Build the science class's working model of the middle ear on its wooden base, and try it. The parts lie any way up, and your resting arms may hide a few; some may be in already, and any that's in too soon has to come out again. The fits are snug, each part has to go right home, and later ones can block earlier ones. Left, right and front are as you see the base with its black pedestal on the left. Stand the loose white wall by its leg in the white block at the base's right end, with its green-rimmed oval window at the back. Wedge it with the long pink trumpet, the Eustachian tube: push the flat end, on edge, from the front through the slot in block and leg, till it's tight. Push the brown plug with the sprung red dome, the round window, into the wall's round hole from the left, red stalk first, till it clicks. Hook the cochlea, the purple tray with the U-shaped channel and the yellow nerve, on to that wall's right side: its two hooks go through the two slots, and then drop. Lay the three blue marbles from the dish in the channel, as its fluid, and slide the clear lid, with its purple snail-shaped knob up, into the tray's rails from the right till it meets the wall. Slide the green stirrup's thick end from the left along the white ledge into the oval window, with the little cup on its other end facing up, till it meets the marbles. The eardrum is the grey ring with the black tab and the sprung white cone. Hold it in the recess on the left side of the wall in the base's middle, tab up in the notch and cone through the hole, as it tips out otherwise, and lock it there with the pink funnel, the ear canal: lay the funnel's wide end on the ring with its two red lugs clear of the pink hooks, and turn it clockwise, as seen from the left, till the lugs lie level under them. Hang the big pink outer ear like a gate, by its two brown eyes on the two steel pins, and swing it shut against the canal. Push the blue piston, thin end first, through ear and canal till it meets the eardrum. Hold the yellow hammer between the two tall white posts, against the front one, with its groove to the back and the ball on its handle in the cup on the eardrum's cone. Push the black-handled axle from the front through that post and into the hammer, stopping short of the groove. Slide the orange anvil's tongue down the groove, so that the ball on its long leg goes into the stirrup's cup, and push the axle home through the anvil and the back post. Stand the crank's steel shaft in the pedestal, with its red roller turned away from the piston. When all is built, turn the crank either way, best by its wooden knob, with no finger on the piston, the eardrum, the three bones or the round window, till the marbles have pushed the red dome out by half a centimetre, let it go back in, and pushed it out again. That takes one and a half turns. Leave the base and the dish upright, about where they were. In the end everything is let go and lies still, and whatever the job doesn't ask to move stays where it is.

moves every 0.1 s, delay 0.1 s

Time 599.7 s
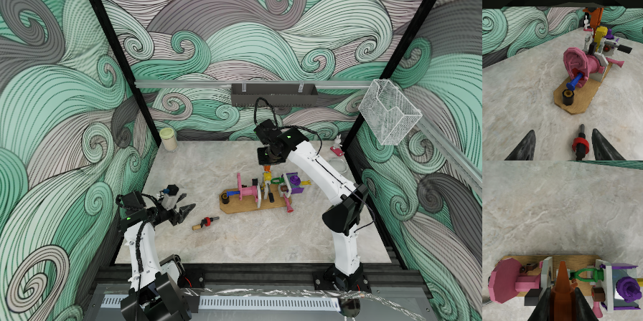C550 R525657384493587549599500514023 L450668342567536565570499428059

R501503500
R500503500
R499499501
R497495502503499503490
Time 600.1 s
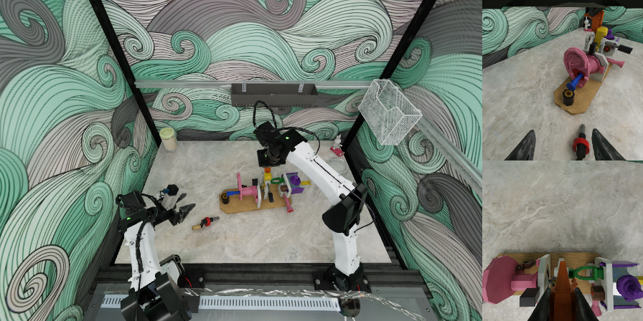C550 R526660383495588547599499514023 L450668343567536565570499428059

R497495502503499503490
R497493502504499503490
R497490501504499503490
R498487501504499504490
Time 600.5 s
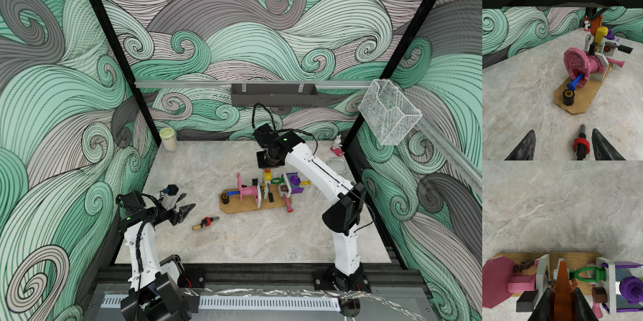C550 R525663384496589546599498514023 L450668343567535565570500428059

R499485501505499504490
R499484501505499504490
R498483500505499504490
R498480500505499504490
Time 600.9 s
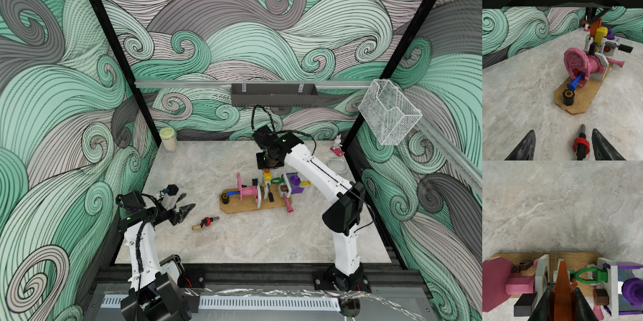C550 R525665384496589546599498514023 L450668343567535565570500428059

R499480500505499504490
R499481500504499504490
R499486500503499503490
R498493500
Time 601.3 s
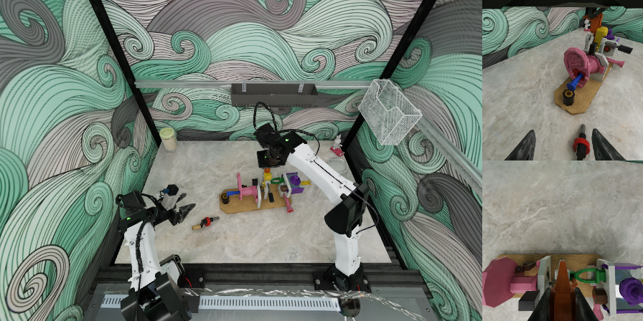C550 R525660384493587549599500514023 L450668343567535565570500428059

R498499501
R498500501
R498500501
R498500501
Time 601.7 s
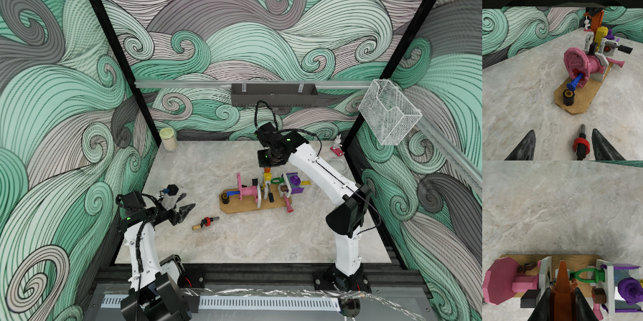C550 R525659384492587549599500515023 L450668343567535565570500428059

R498501501
R499503501
R500504500
R500505500
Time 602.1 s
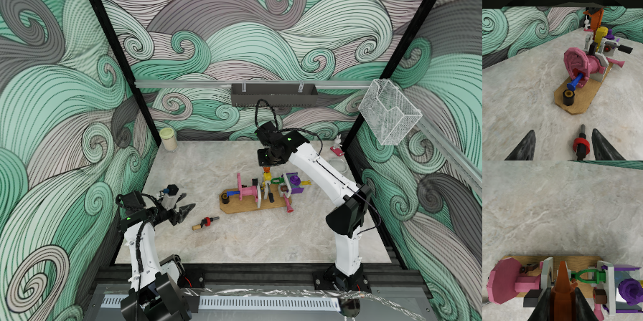C550 R525658384491586550599501515023 L450668343567535565570500428059

R500505500
R500505500
R501506500
R502508500
R503510501498501499490
R503510500
R503509500
R502512500
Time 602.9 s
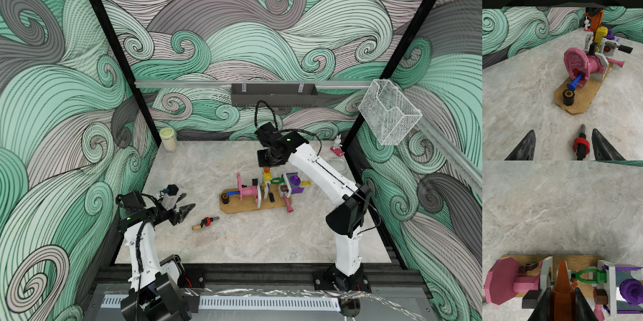C550 R525660384492587549599501515023 L450668343567535565570500428059

R502509500
R502505500
R501504500
R502503499
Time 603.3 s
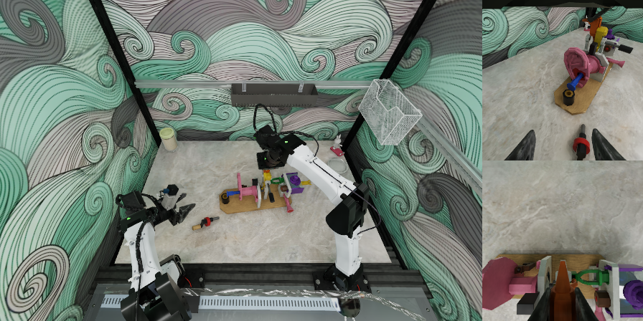C550 R525665384493588547599500515023 L450668343567536565570500428059

R502501498501501501490
R501499498
R502498498
R502495498
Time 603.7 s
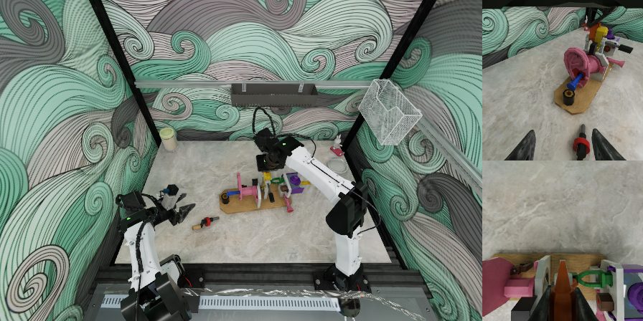C550 R525668384494589546599499515023 L450668343567536565570500428059

R502491498
R502490498
R502490498
R502490498
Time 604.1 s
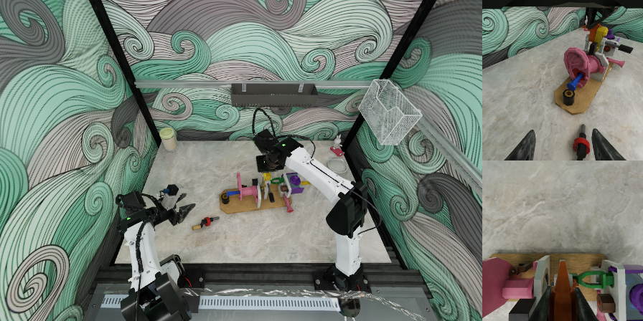C550 R525668384494588547599499515023 L450668343567536565570500428059

R501493498
R501498499
R501502500
R501504500
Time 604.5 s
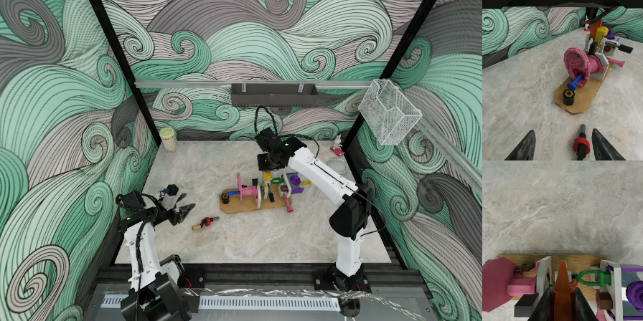C550 R525665383492587549599501515023 L450668343567536565570500428059

R500504500
R500503500
R501502500
R501502500
R501502500
R500502500
R501502500
R501503500
R501505500
R501506500
R501506500
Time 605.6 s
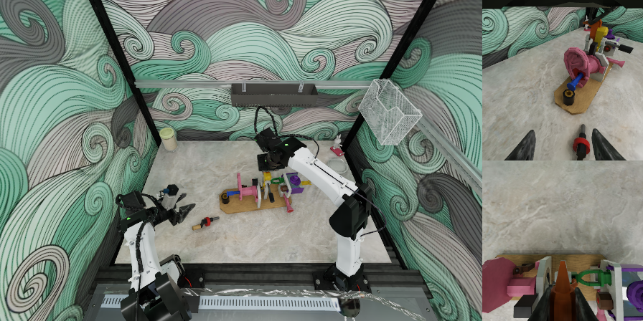C550 R525666383492587548599501514023 L450668343567536565570500428059

R501505500
R501504500
R501504500
R501504500499500500490
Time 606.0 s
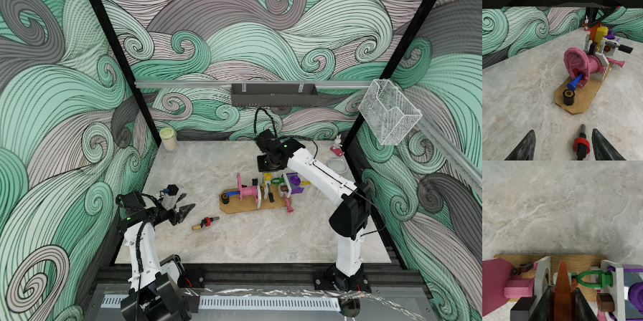C550 R525668383493587548599500514023 L450668343567536565570500428059

R501504500
R501505500
R501507500
R501508500
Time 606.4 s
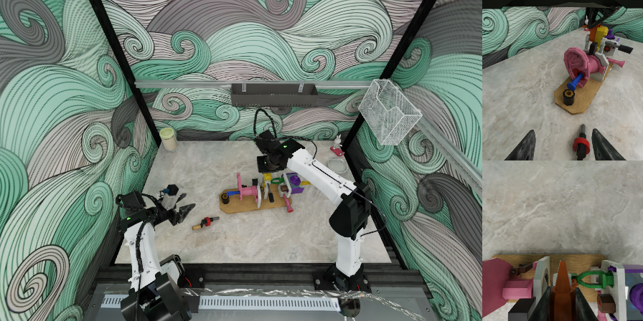C550 R525669383493588548599500514023 L450668343567536565570500428059

R501506500
R501505499
R501503499
hold
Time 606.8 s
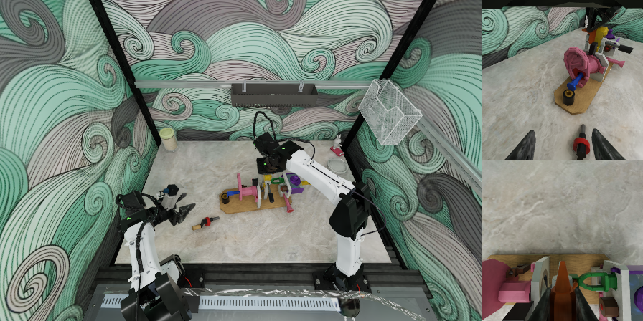C550 R525672383493588548599500514023 L450668343567536565570500428059

R501498499
R501499499
R501499499
R501499499
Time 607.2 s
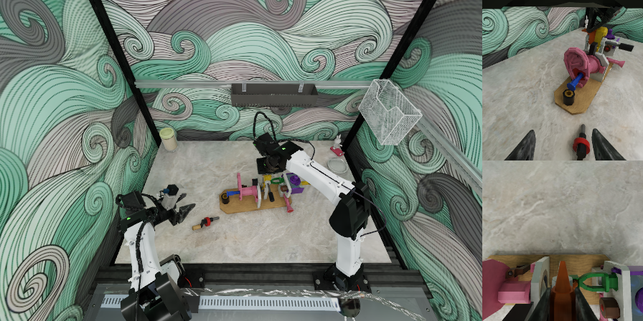C550 R525672383493588548599500514023 L450668343567536565570500428059

R501499499
hold
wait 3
R501499499500499500528
R501499499500499500528
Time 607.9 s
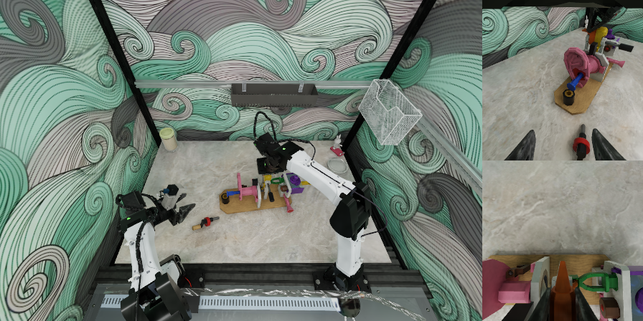C550 R526672383493588548599500514027 L450668343567536565570500428059

R500499499500499499523
hold
hold
R499498501
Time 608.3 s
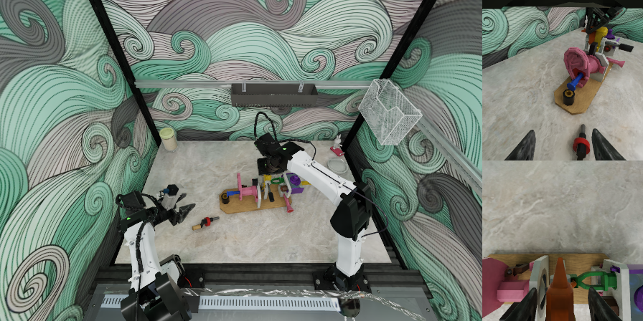C550 R526672383493588547599500514050 L450668343567536565570500428059

R498498501
R498498501
R498498502
R499498502
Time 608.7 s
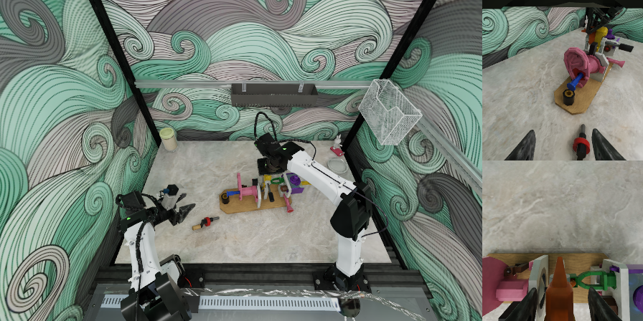C550 R526672383493588547599500515050 L450668343567536565570500428059

R499499502
hold
R500502501
R501503501
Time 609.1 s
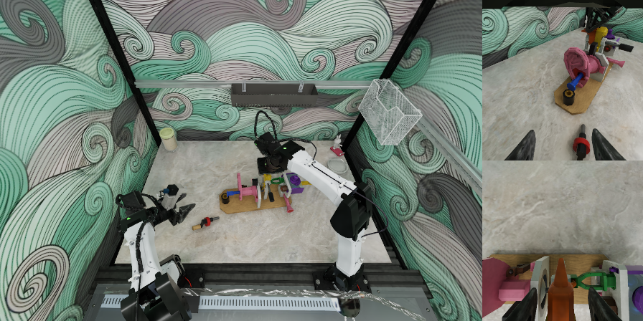C550 R526671383493588548599500515050 L450668343567536565570500428059

R501503500
R500503500
R500503500
R501503501
R501502501
R501494494
R501486487
R502475483
R501464480
R496460475507502508500
R493462469512504514500
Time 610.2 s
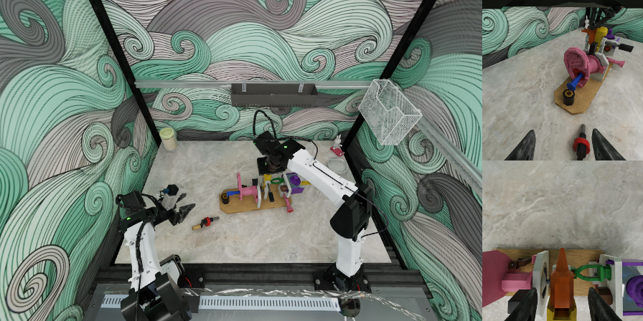C550 R525665379493588548599499516050 L450668343567536565570500428059

R497472460513505515494
R498477461513504516494
R499483466512504515500
R502493469511504514495
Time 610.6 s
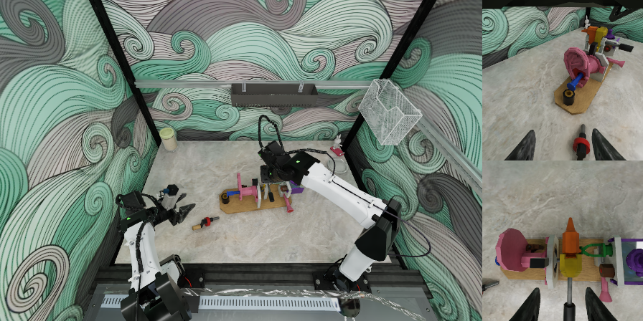C550 R526659364485581556598508515045 L450668343567536565570500428059

R504499469511504514495
R505503470510503514500
R505506476509504513500
R504507483508504513500
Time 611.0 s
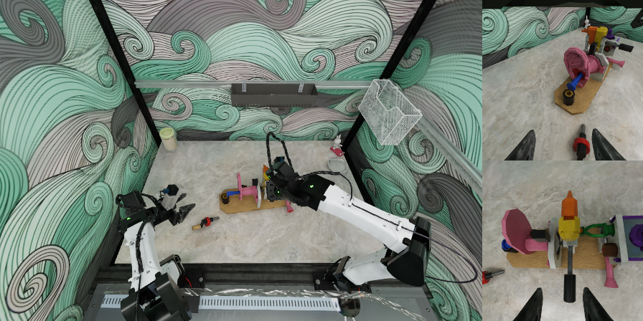C550 R529663351478576562598515516040 L450668343567536565570500428059

R503510488506504511500
R503509491505503509500
R500503495504502508500
R499501497504502508500
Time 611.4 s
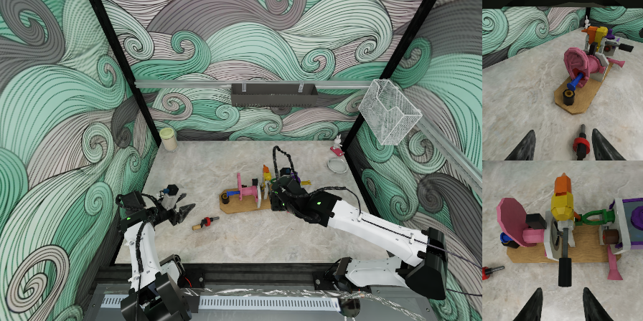C550 R531668347476573564597519515040 L450668343567536565570500428059

R499501497504502507500
R500504496503502506500
R501504496502501505500
R501502497502501505500
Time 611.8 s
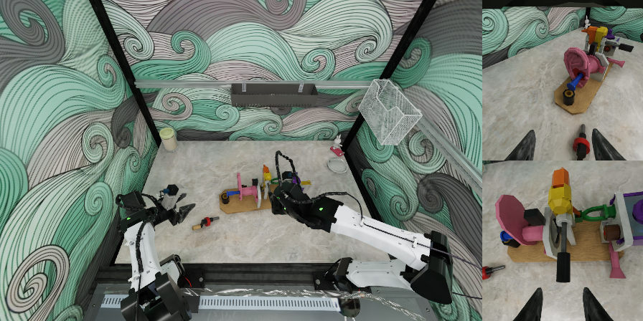C550 R532670346474571565597521515040 L450668343567536565570500428059

R501502496502501505500
R500503496502501505500
R500502497502501505500
R499500499502502504500
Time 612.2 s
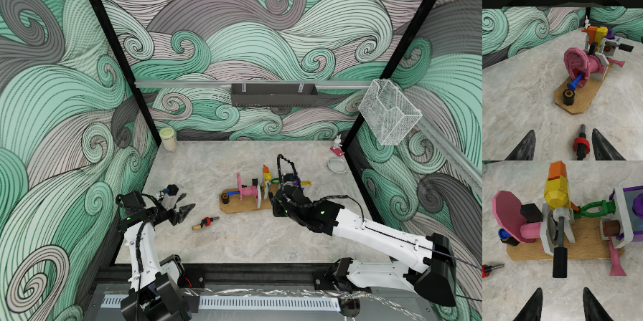C550 R533672344473571566596523515040 L450668343567536565570500428059

R499498500502502504500
R498497500502501504500
R499497500502501504500
R499498500502501503500
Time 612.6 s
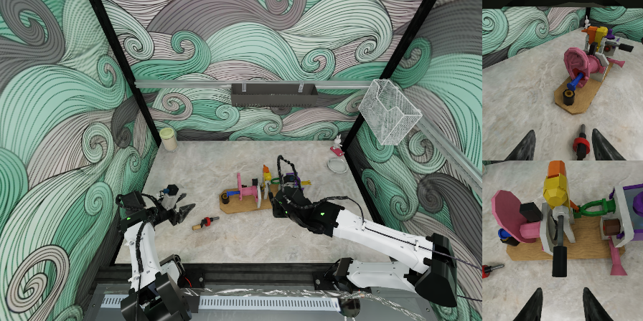C550 R533672344473570566596524514040 L450668343567536565570500428059

R499498500
R499498500
hold
hold
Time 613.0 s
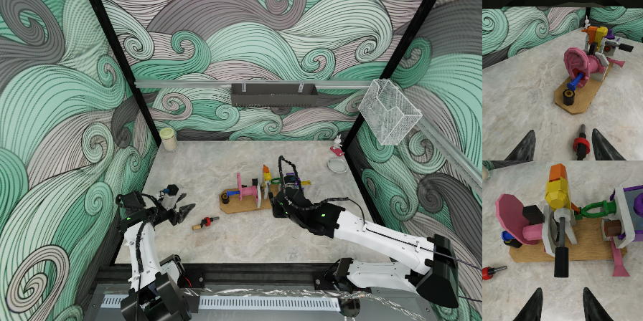C550 R532672344472568567596525514040 L450668343567536565570500428059

hold
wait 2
R497504506500500501500
R494508513
R494508512
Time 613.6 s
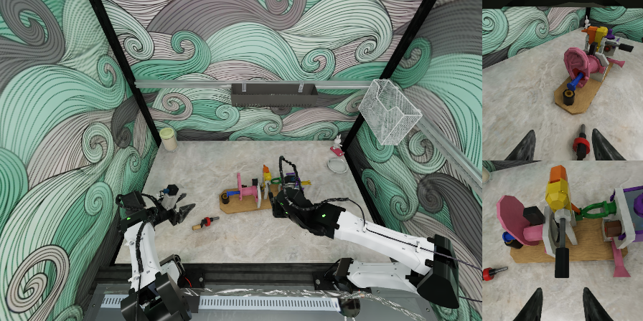C550 R532671345472568568595526514040 L450668343567536565570500428059

R494512512
R494514510
R494516510
R494513507498498499500
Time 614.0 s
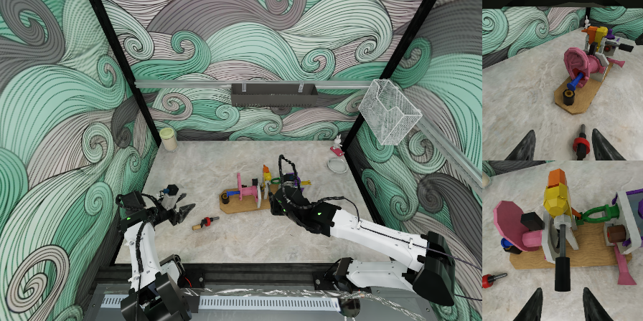C550 R531674348472567569595527512040 L450668343567536565570500428059

R494511506498498499500
R495510506498498499500
R495512507498498498500
R495513507498497498500
